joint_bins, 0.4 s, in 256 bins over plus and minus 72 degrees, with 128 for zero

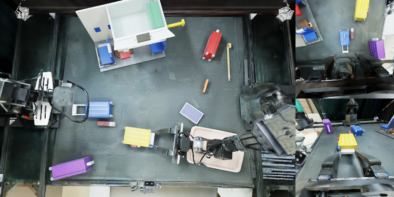R joints 33 29 43 45 -65 -13, -134 -16 41, 13 97 -21, 99 -13 0, 46. L joints -10 -42 40 4 75 -12, -17 278 205, 1 -30 -95, -100 -1 0, 62. Camera -112 0 867, 17 1 -99, 1 -100 -1

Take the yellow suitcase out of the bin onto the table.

129 130 127 128 126 129 137 128 128 128 128 128 128 253
